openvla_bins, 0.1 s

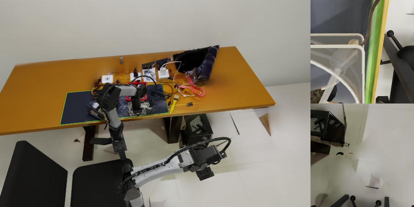R 228 282 901, 41 29 86, 32 84 -43, 86. L -128 70 1415, 1 64 77, 18 75 -63, 32. Camera 1152, 0 -65 -76

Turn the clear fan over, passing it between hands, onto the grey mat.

131 124 133 132 127 128 231 128 128 128 128 128 128 73
